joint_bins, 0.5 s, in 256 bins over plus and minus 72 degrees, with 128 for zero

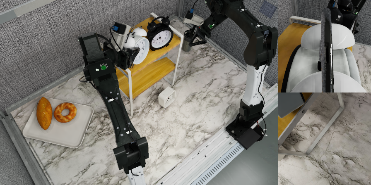R joints -17 113 111 -78 -40 -50, 417 -313 221, 30 57 -76, 65 -71 -27, 83. L joints -15 111 131 -56 57 25, 403 50 418, 21 -93 -31, -96 -25 9, 55. Camera -88 391 1062, 42 -33 -85, -61 -79 0

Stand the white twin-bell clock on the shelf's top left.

128 128 128 128 128 128 232 128 128 128 128 128 128 255
